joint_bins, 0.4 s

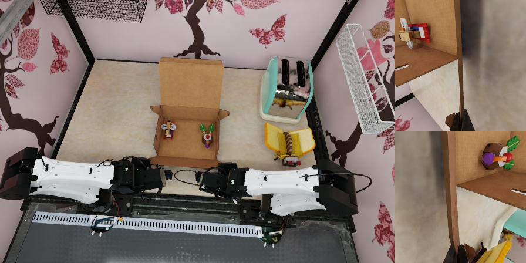R joints 80 69 33 -46 43 -18, 144 -142 74, 69 -1 -72, 72 10 69, 2. L joints -78 61 29 -50 -43 20, 143 169 76, 69 2 -72, -72 10 -69, 2. Camera -184 -35 915, 50 1 -87, 6 -100 2

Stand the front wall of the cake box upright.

79 135 157 113 78 82 0 186 137 156 119 180 183 0
